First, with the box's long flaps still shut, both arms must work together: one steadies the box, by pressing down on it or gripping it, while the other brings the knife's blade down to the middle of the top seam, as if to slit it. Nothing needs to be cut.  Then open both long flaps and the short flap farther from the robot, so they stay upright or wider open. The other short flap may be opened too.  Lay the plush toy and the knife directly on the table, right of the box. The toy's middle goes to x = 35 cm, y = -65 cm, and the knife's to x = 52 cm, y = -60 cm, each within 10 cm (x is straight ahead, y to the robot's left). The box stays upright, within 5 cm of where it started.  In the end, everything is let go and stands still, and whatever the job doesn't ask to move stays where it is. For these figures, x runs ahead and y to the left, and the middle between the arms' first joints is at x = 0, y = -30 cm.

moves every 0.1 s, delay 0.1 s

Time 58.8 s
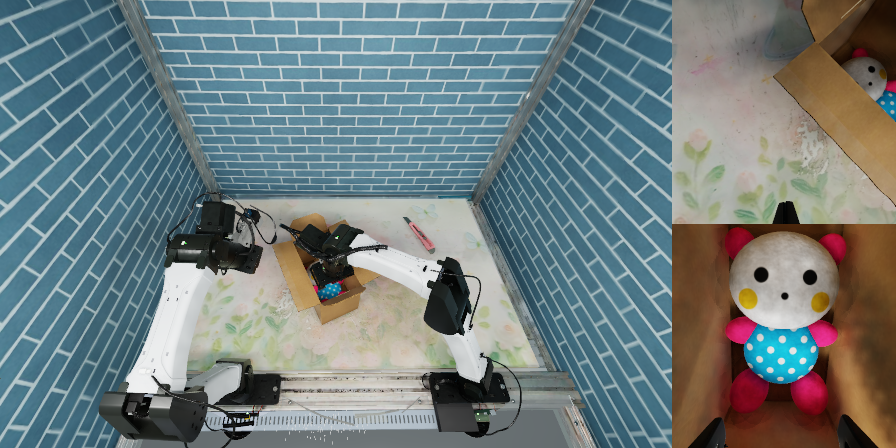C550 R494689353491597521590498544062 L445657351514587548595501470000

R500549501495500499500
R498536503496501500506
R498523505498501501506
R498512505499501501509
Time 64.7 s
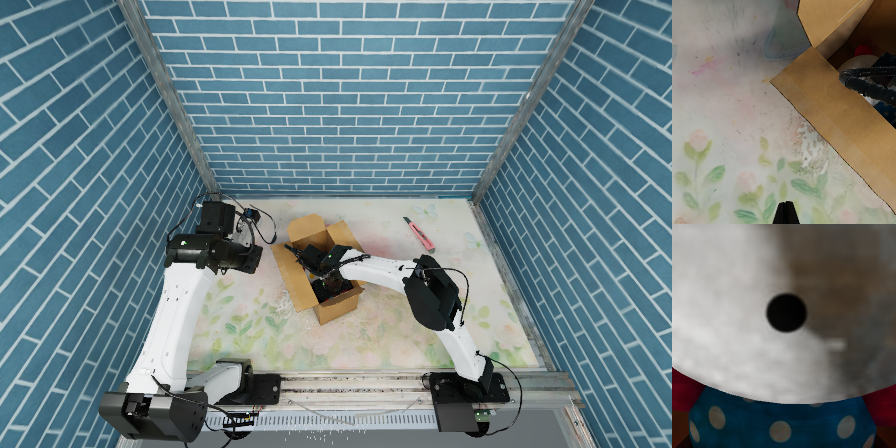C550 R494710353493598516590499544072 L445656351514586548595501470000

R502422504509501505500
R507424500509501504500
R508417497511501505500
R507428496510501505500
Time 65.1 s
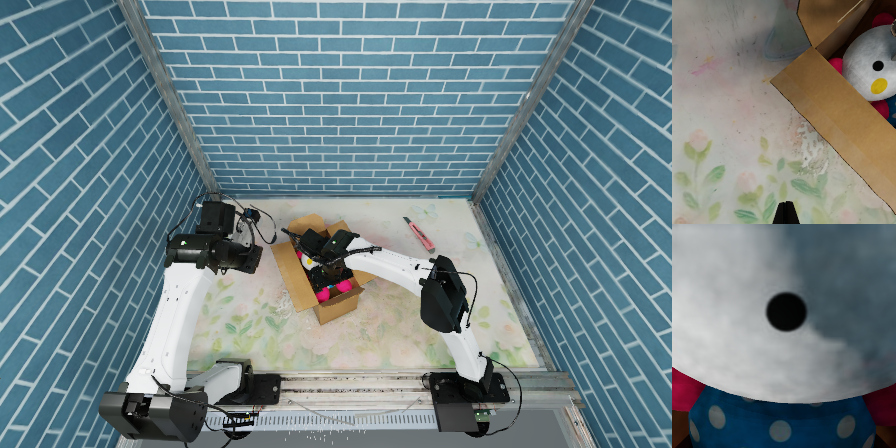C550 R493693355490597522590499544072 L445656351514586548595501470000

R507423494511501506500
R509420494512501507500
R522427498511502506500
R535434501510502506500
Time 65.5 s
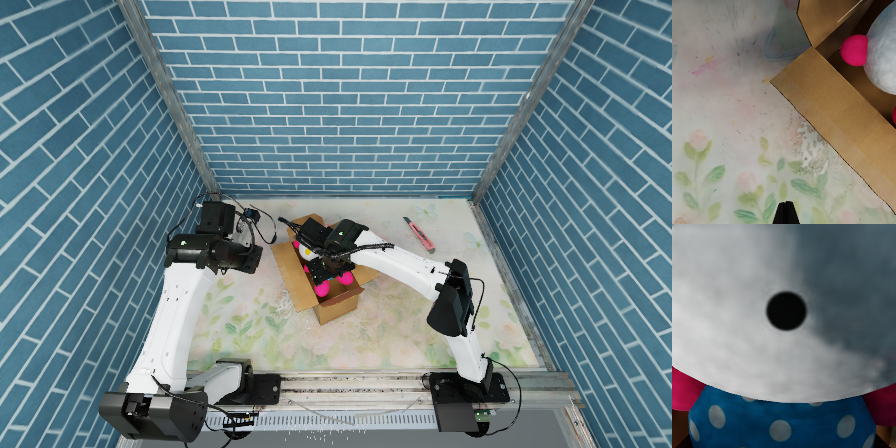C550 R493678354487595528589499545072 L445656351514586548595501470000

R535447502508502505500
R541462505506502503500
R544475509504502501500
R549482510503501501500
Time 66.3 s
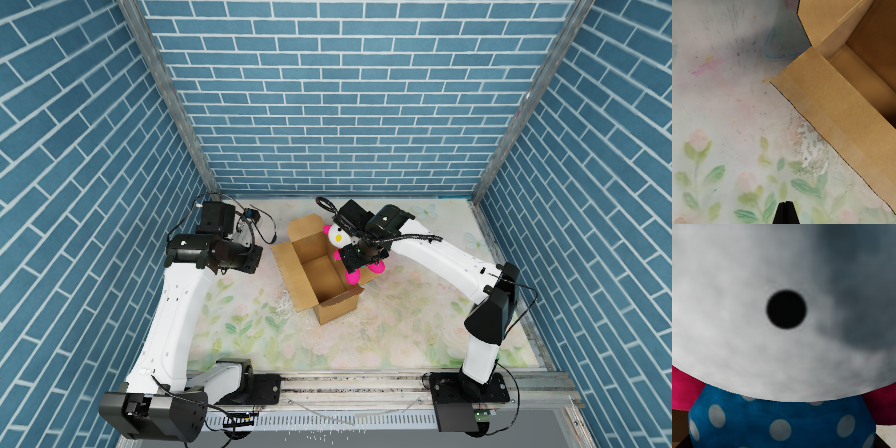C550 R516668357489594531591497542072 L445656351514586548595501470000

R529477506505499506500
R528480505505499506500
R529483505505498506500
R535487504504498505500
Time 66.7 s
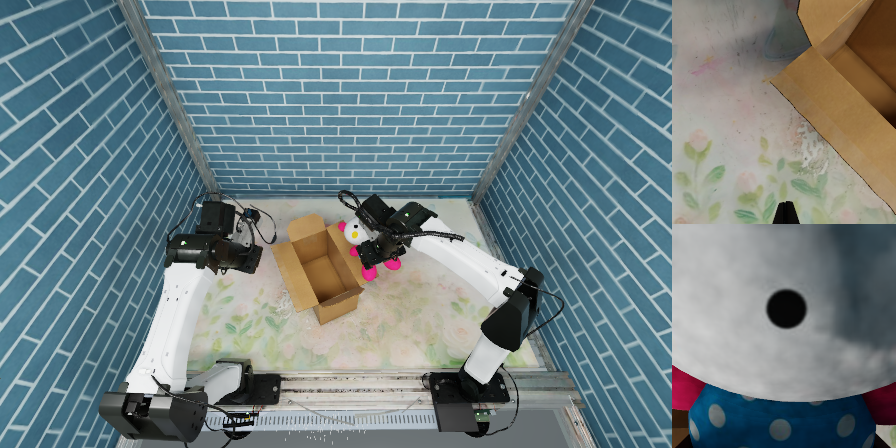C550 R527668359489595530591498541072 L445656351514586548595501470000

R540489506504499504500
R538491505504498505500
R535494504504497505500
R533498503503497504500
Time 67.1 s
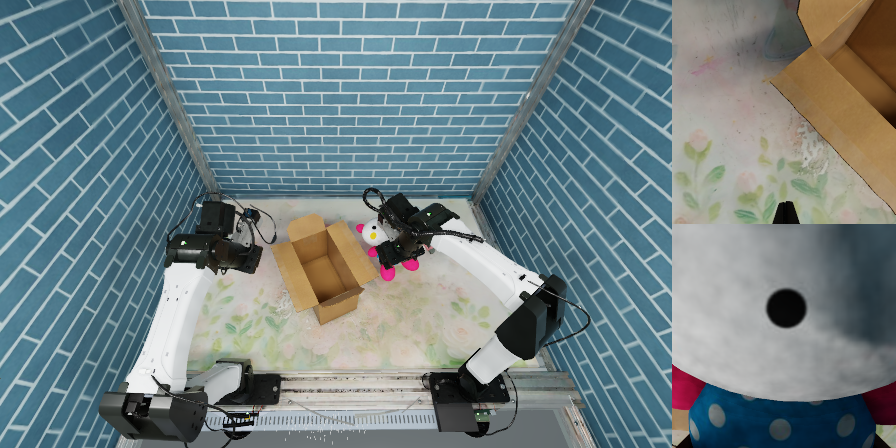C550 R542671360490596528592498539072 L445656351514586548595501470000

R532500502504497504500
R531502502504496504500
R531504501504496504500
R530505502504496504500
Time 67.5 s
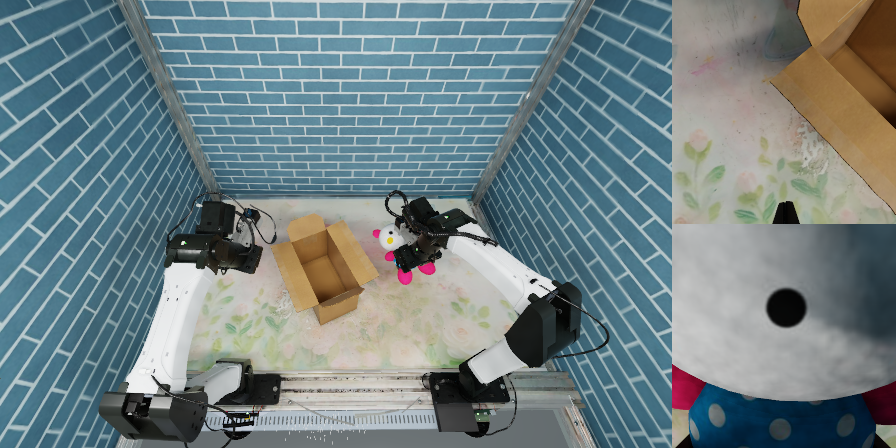C550 R555678360491597524592499539072 L445656351514586548595501470000

R529507502504496503500
R517500503505496503500
R517500503505496503500
R521501504506497503500
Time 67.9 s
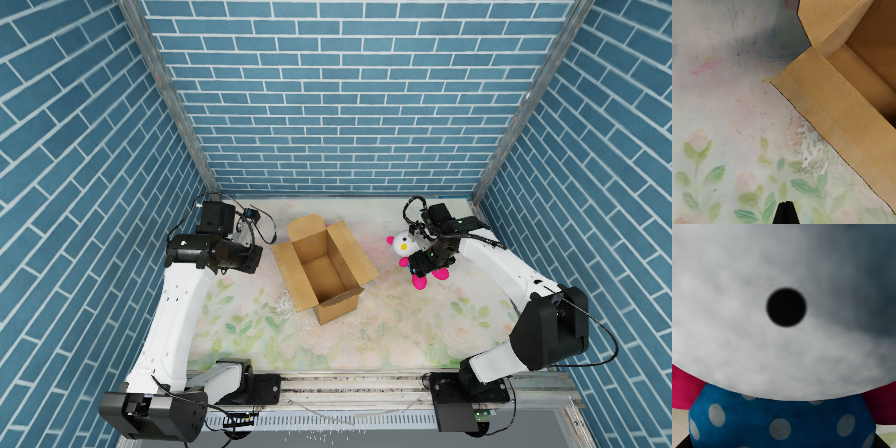C550 R566685360492597521592500539072 L445656351514586548595501470000

R528507502504497503500
R521501502505498502500
R519501504505497502500
R520504505505497502500
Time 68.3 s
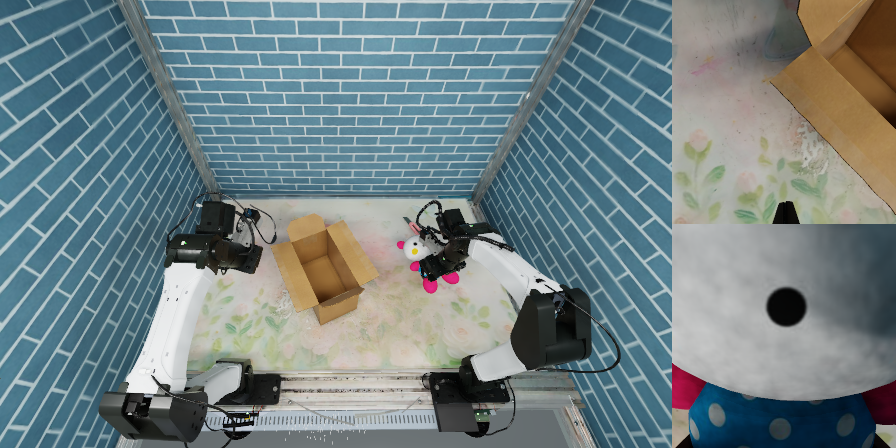C550 R575691359492598519592500538072 L445656351514586548595501470000

R528509503503497502500
R521504503503498502500
R519506504503496502500
R521511504502496501500
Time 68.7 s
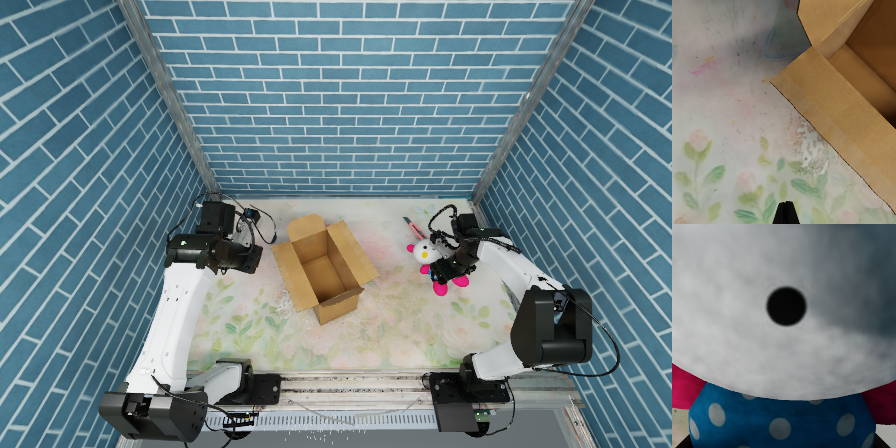C550 R584695359493598518593500538072 L445656351514586548595501470000

R527517503501497501500
R521511503
R520511504502497501500
R522512505502496501500
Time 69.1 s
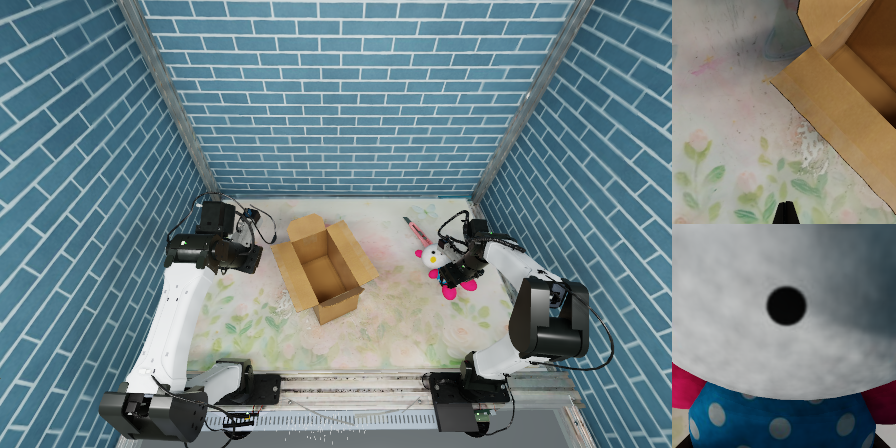C550 R593702359493599516593500538072 L445656351514586548595501470000

R525516504501497501500
R523523503
R516526504502497501500
R507529505503497501500
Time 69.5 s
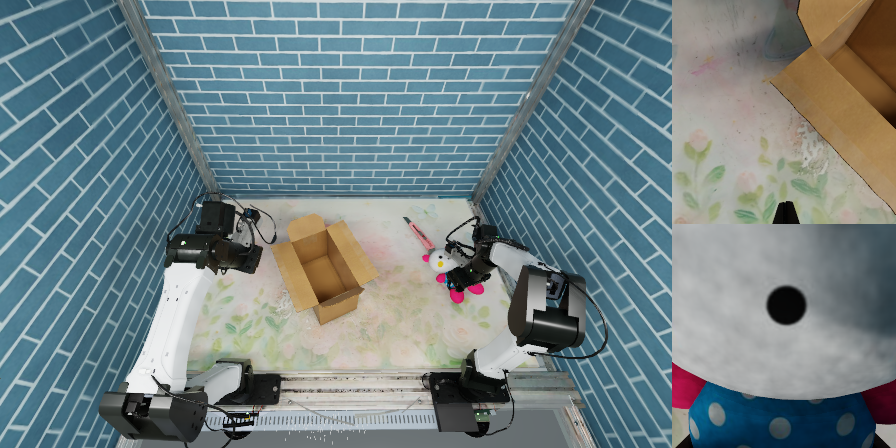C550 R601710358493599513592501538072 L445656351514586548595501470000

R502529506504497501500
R499516508505498501500
R499504509505499501500
R499502505503500501500
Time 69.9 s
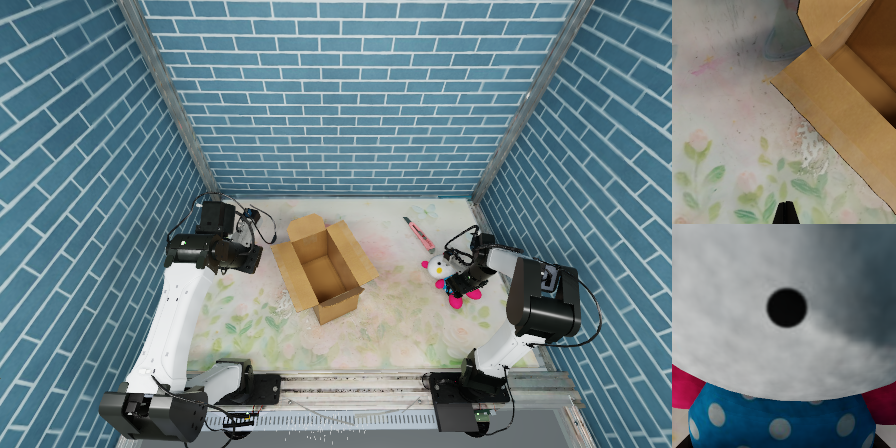C550 R603718359493599514591501540072 L445656351514586548595501470000

R498501501
R498501499500500501522
R498501499500500501523
R498500499500500501514
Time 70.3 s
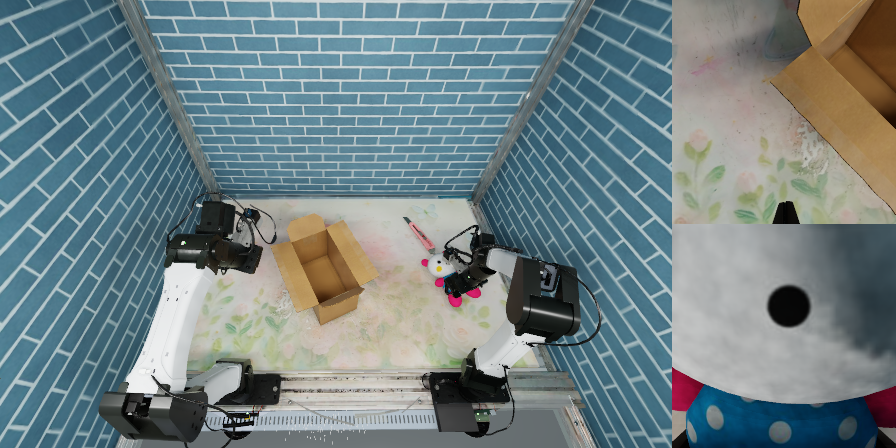C550 R603719360493599516591500541086 L445656351514586548595501470000

R498497499
R498496499
R498496499
R498480499
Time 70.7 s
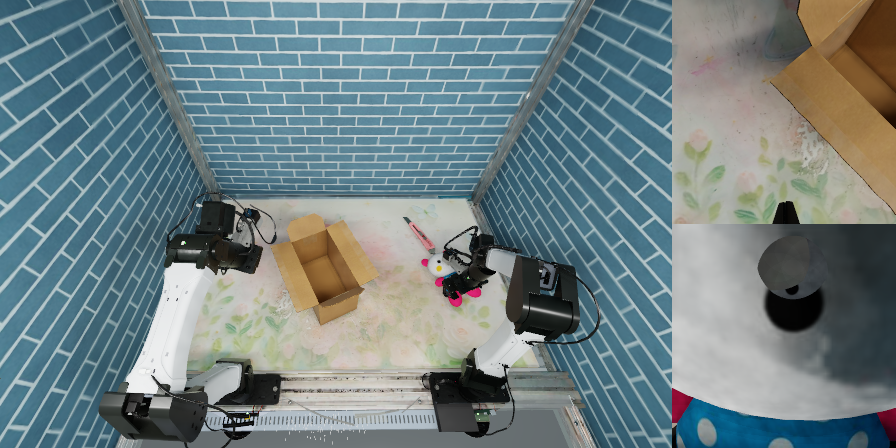C550 R603720360493599515591500541093 L445656351514586548595501470000

R498465499
R499443499
R500425501
R500416498
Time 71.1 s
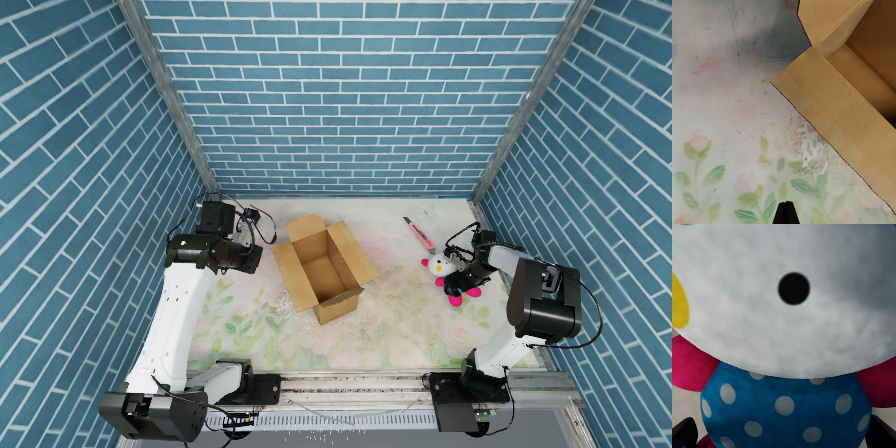C550 R603713360493599515591501541093 L445656351514586548595501470000

R498418491
R496444485497500502500
R495468482496500502500
R494486482495500502500
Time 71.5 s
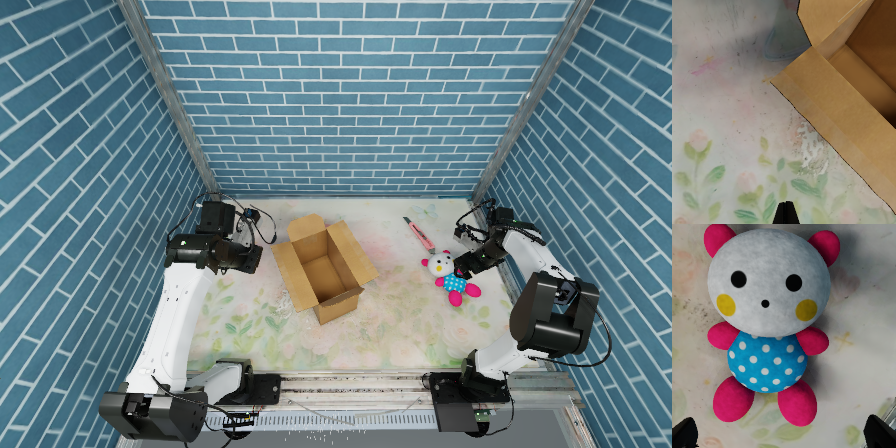C550 R604692363494598519591498541093 L445656351514586548595501470000

R495489487497500502500
R497488492
R498487495
R498487496
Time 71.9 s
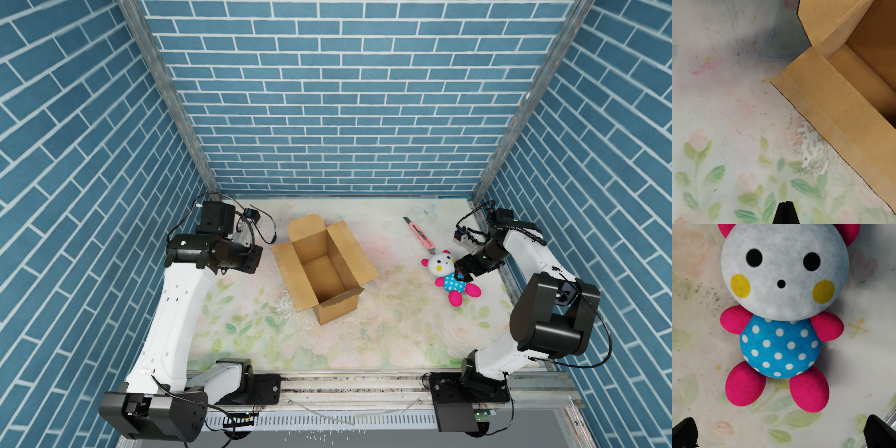C550 R603692360493599514591501541093 L445656351514586548595501470000

R498487497
R498487498
R498487498
R498487498
R498487498
R498487498
R498487499
R499489500
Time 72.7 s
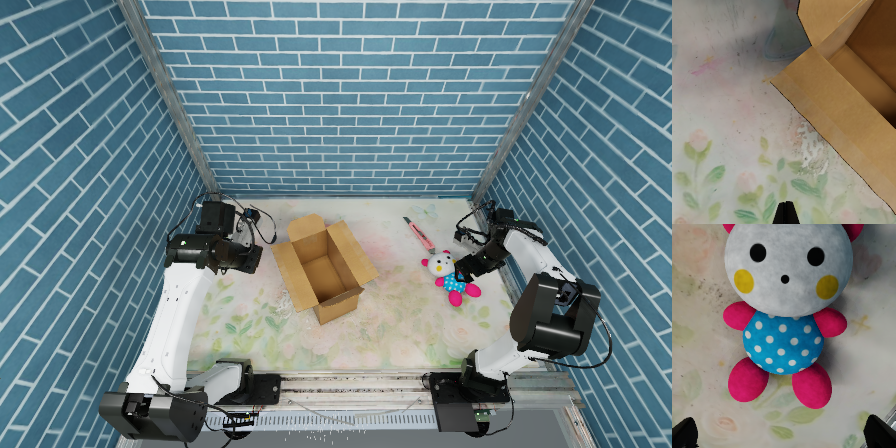C550 R603691359492599513591501541093 L445656351514586548595501470000

R499493500
R499498500
hold
hold
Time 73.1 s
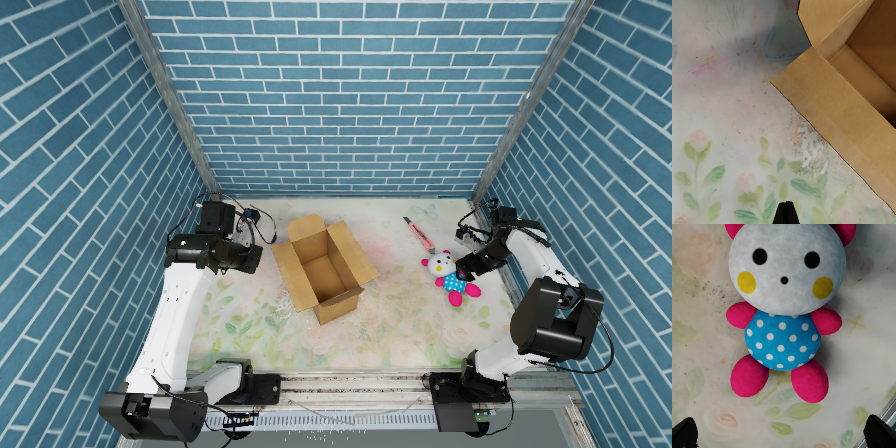C550 R603689359492599515591501541093 L445656351514586548595501470000

hold
hold
hold
hold
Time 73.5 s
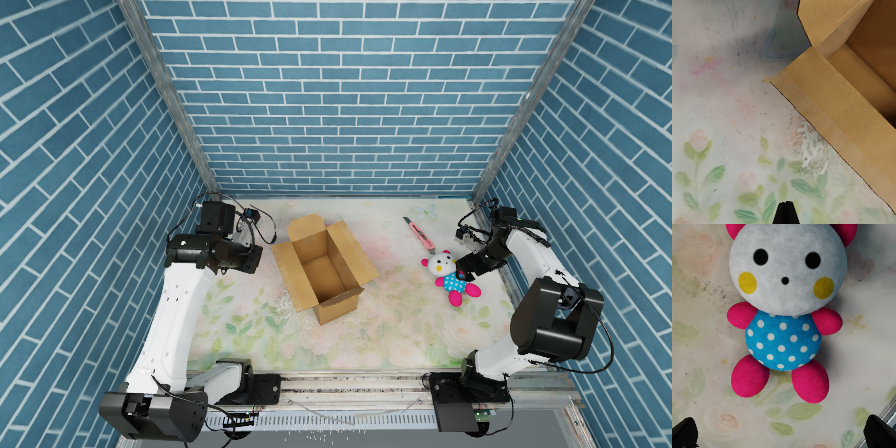C550 R603689359492599515591501541093 L445656351514586548595501470000

hold
hold
hold
hold
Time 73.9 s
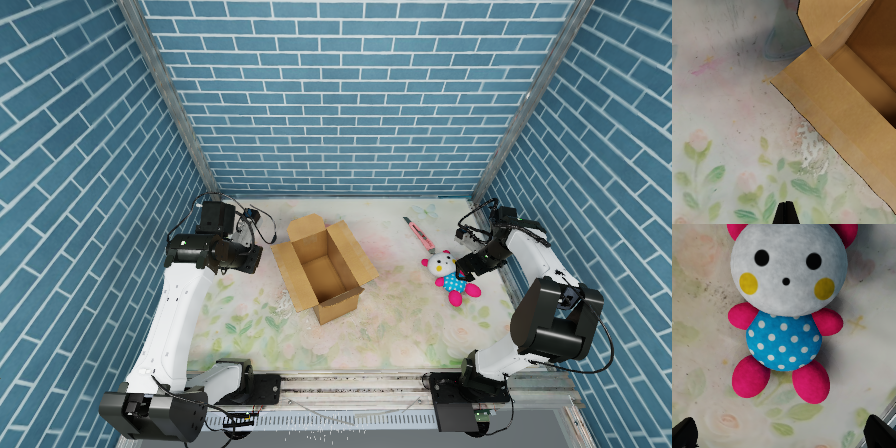C550 R603689359492598515591501541093 L445656351514586548595501470000

hold
hold
hold
